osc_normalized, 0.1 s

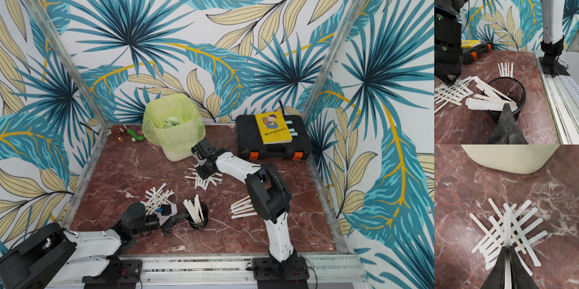R 392 -19 50, 32 25 -91, 63 -78 1, 7. L 165 45 106, 25 -94 -21, -97 -25 -3, 0. Camera -95 -62 877, 62 -2 -79, -2 -100 1

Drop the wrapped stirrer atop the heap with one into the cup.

[0.001, 0.001, 0.002, 0.000, 0.000, 0.000, 1.00, 0.000, 0.000, 0.000, 0.000, 0.000, 0.000, 1.00]
